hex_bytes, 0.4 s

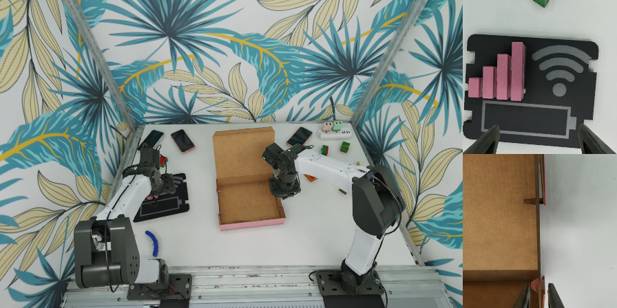R 174 778 412, 0 100 -1, 99 0 10, 16. L -285 756 438, -14 91 38, 96 2 29, 75. Camera 859, -1 78 62, 100 2 0

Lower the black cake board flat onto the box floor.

7FD80480C7FC7F8800D388564D496583C6DD7B6000
